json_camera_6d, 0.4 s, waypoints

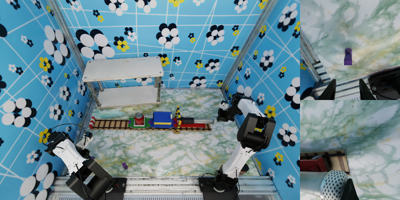R 468 138 938, -24 51 82, 94 33 7, 0. L -366 314 763, 5 53 85, 94 26 -21, 39. Camera 894, -1 -64 -77
{"right": {"position": [0.468, 0.138, 0.938], "rotation": [0.234, -0.794, 0.562, 0.942, 0.329, 0.073], "gripper": 0.000}, "left": {"position": [-0.366, 0.314, 0.763], "rotation": [0.330, -0.809, 0.486, 0.943, 0.255, -0.215], "gripper": 0.039}}

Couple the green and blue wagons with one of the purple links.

{"right": {"position": [0.388, 0.135, 0.938], "rotation": [0.187, -0.779, 0.598, 0.872, 0.412, 0.263], "gripper": 0.000}, "left": {"position": [-0.366, 0.314, 0.763], "rotation": [0.331, -0.810, 0.485, 0.942, 0.256, -0.216], "gripper": 0.039}}
